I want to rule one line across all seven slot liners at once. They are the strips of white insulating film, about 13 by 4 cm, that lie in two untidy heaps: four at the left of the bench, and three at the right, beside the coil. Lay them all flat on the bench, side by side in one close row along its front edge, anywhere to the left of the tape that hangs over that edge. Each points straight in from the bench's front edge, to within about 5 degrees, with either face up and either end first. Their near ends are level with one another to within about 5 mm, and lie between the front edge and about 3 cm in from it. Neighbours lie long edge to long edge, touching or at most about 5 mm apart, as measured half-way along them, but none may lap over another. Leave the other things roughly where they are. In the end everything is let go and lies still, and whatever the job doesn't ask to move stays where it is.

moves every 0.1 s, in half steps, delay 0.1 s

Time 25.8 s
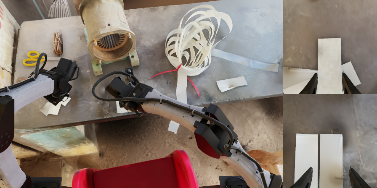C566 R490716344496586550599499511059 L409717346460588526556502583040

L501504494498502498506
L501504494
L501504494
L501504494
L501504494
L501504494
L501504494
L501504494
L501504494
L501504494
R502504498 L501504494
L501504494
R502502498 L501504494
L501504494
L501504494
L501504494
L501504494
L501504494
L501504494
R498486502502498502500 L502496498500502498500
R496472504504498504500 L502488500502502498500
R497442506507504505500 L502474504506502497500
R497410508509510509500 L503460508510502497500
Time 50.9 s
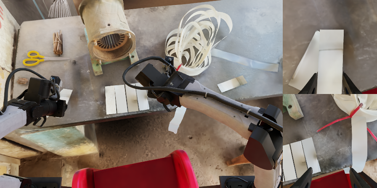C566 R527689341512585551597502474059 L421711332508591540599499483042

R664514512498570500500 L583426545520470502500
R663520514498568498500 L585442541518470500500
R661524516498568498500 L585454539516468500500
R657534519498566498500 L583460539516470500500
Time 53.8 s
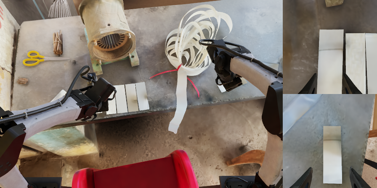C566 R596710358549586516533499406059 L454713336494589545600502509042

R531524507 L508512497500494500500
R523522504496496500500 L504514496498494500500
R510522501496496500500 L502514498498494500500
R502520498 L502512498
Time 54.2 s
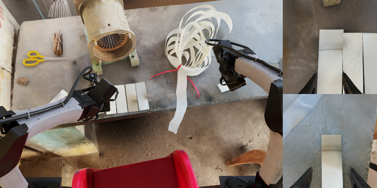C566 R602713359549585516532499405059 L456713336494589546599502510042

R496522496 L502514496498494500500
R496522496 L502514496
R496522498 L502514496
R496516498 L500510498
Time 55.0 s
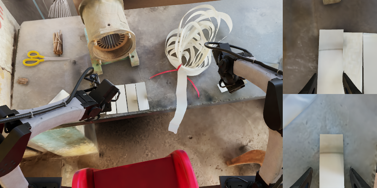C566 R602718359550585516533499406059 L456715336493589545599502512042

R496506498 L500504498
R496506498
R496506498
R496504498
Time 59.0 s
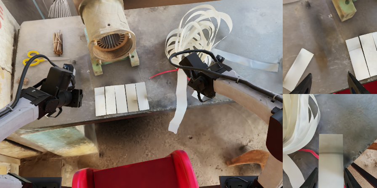C566 R558699346529586541586495449041 L429699338509588547598500479059

R345446503511438505500 L418506483498568502500
R345472503506438503500 L423512478498568500500
R352502506504438502500 L437516479500564498500
R356516512504438504500 L448520482502560498500
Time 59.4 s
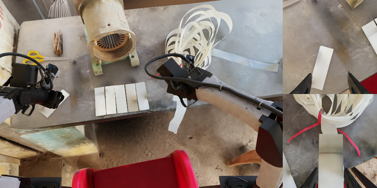C566 R534699345513587548598497479041 L413700338519590540590501456059

R381526513504442504500 L462532484502548496500
R401532515504446504500 L468540487502538496500
R431530514504462504500 L483540488502526496500
R449528510504474504500 L491540489502518496500
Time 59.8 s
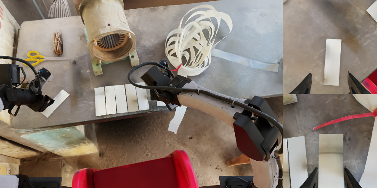C566 R520709347501587549600498503041 L406704337525590536582501442059

R466514506506486503500 L498536486501512494500
R476506503506492503500 L498532486499508494500
R486494500506494501500 L500524486499506494500
R490488499504496502500 L502518486497504494500
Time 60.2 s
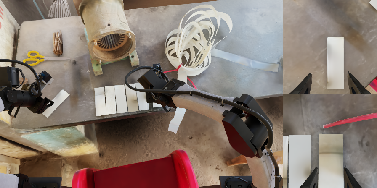C566 R516716347496587549599498510041 L405708338526590536578502438059

R490482501 L502514486497502494500
R488480501506498503500 L502512486497502492500
R488478501506498503500 L502512486497502494500
R490478501506498503500 L502512486499502494500
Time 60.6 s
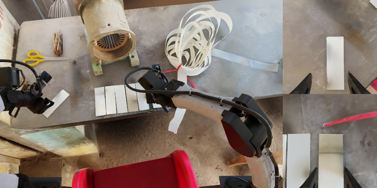C566 R516716347496587549599498511041 L405708337527590536578501438059

R492480501 L503508490
R496480502 L501504494
R498480504
R498480504
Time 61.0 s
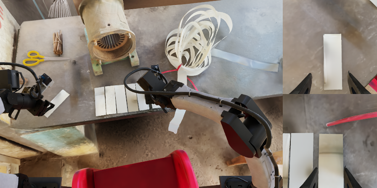C566 R515716347495587549599498512041 L405710336529589535578499437059

R499480506
R498480504
R498482504
R498486504
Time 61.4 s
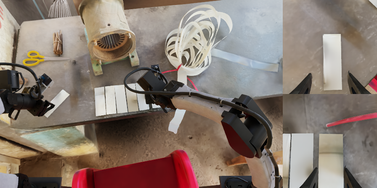C566 R515715347495587550599498512041 L405710336529589535578499437059

R500492502
hold
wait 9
R496504500 L507506507
R494508501 L515516512500498500500
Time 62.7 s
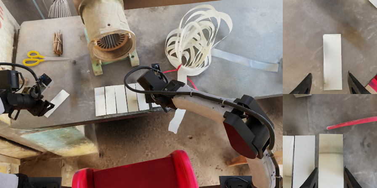C566 R515714347495586551599499512041 L405710336529589536578500437059

R490510501 L521526512
R490512501 L525536505492496499500
R490512503 L522538498488496499500
R491514505500498500500 L515540494488496499500
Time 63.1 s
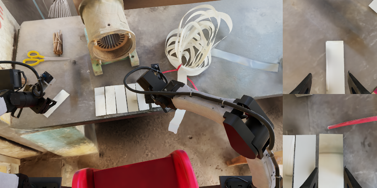C566 R514714347495586551599499512041 L407711339529588539578502438059

R491514505 L509540495490496501500
R491516505 L509542493490498501500
R490518503 L509542489490498501500
R490520503 L509540491490500499500
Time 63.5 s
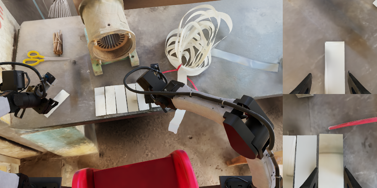C566 R514714347494586551599499513041 L407714340528588539579502439059

R490520503 L509538491490500499500
R490520503 L509536491492500499500
R490520503 L509530491492500499500
R490520503 L509526491490500499500
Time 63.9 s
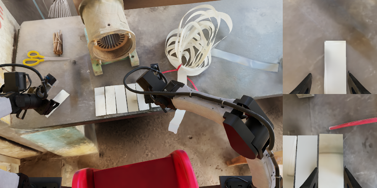C566 R513714347494586551599499513041 L407716340528588539579502439059

R492520505 L509524491490500499500
R494518503 L509522493492500499500
R496508502 L509520493492500499500
R496500502 L509520493492500499500
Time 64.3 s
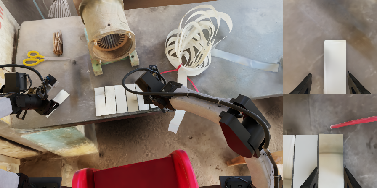C566 R513716348495586551599499513041 L407717339529588538579501439059

R498498502 L507516493494500501500
L506508497
L502504498
L500504498
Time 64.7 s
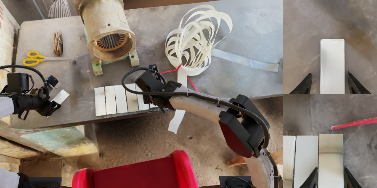C566 R512716348494586551599499513041 L408718339529589536579500439059

L500504498
L500504498
R500500500498500500519 L500504498498500500476
R500500500498500498519 L500504498498500500476
R500500500498500500512 L502504498498500500488
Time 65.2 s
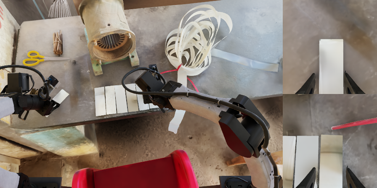C566 R512716348494586551599499513058 L408718339528589536579500439041

R504504498 L502504498498500500495
R504504496 L502504498498500500495
R506506495 L502504498498500500495
R504504496 L502504498498500500505
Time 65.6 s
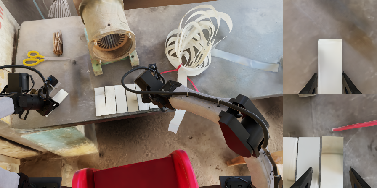C566 R512716348494586551599499513059 L408718339528589536579500439041

R504504498 L502504498
R504504498 L502504496
R504502498 L502504498
R504502498 L502504498
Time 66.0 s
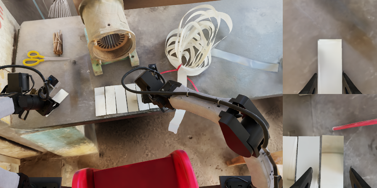C566 R512716348494586550599499513059 L408718339528589536579500439041

R504502500 L500504498
R504502500 L502504496
R504502500 L502504496
L502504496
L502504496
L502504496
L502504496
L500504496
L500504496
L502504496
L502504498
L502504498
L502504498
R498484502504500502500 L500492500502502500500
R494470503506500503500 L500482504506502499500
R495442507509500505500 L503462512512500499500
R493412511511500509500 L504440518518500498500
R513374509511500509500 L522418516516480498500
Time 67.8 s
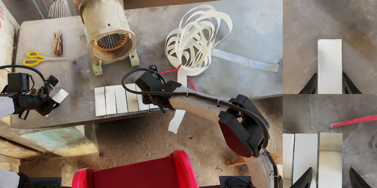C566 R513716347495587549599498513059 L409718339528589537579500439041

R529342511511500511500 L538404514512462497500
R559338506513500511500 L559412510508446497500
R587350504511500511500 L564426513504434498500
R618386491507500505500 L568438517504426498500
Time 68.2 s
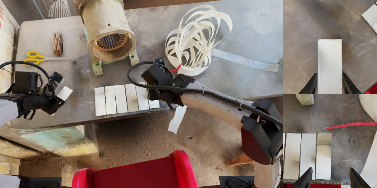C566 R522696345494586551599499513059 L420709337522589540588500452041

R629414482 L567444521508420497500
R630438478502498502500 L567458523510418497500
R628446476500496500500 L567474523508416499500
R616454477 L555500520506422499500
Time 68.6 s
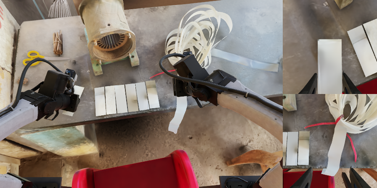C566 R542687342495586550599499511059 L434706336509590542597501477041

R604460478502492502500 L545510521508430499500
R583468483502492502500 L525514523512448499500
R569472484502492502500 L515516525514466496500
R547478489504492504500 L505508524514480496500
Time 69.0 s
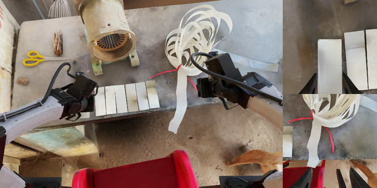C566 R562683338496587549599498511059 L443713335495591541600503506041

R533480490504494504500 L498504520510488499500
R516480496504494504500 L493500513506494501500
R506482501504496504500 L493498509506496501500
R502482502504498504500 L495492509506496501500
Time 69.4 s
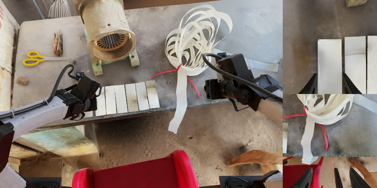C566 R566683337495587549599498513059 L443714337495590543599501510041

R502482502504498504500 L493492507504498504500
R502482502504500504500 L493492507504498504500
R502482502504500504500 L493492507
R500484502 L495494507
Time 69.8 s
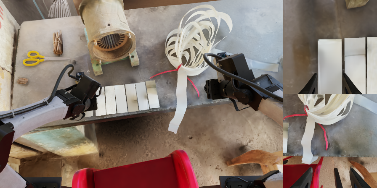C566 R566682337494587549599499514059 L443714337494590544599501511041

R500488502 L496494504
R500494502 L498494504
R500496502 L498496502
R498496502 L500496502
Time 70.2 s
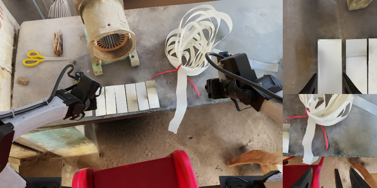C566 R566681337494587550599500514059 L443714337493589544599503511041

R498496502 L500496502
L500496502
R498496502 L500496502
L500496502
L500496502
L500496502
hold
L500496502
hold
R498496502 L502496502
hold
L502496502
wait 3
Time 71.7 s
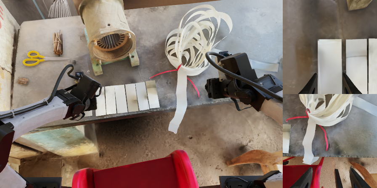C566 R566681337493586550599500514059 L443714337493589545599503511041

hold
L504500502
L508504501
L508506501
L508510501500498498500
L510512499
L510514499
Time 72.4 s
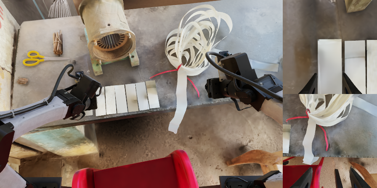C566 R566681337493586550599500514059 L443713338493589546599502511041

L510516497
L510518497
L508518497
L508518497
